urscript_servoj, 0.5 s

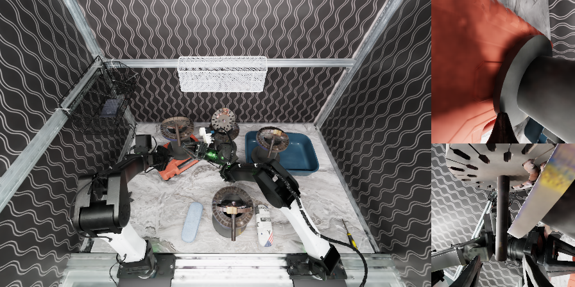R joints 42 146 96 74 -37 82, 403 191 211, 14 93 33, 43 24 -87, 48. L joints 6 101 59 -11 27 -59, 433 275 88, 58 -38 -72, 59 -41 69, 1. Camera -55 57 800, 63 0 -78, 0 -100 0
servoj([0.7266, 2.5459, 1.6689, 1.3001, -0.6426, 1.4261]) # right
rq_move(126) # right
servoj([0.0983, 1.7605, 1.0330, -0.1953, 0.4648, -1.0236]) # left
rq_move(252) # left

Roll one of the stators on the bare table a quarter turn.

servoj([0.6961, 2.2102, 1.4262, 0.6057, -0.4286, 0.8775]) # right
rq_move(141) # right
servoj([-0.2223, 1.4584, 1.2072, -0.7548, 0.1263, -1.0805]) # left
rq_move(192) # left
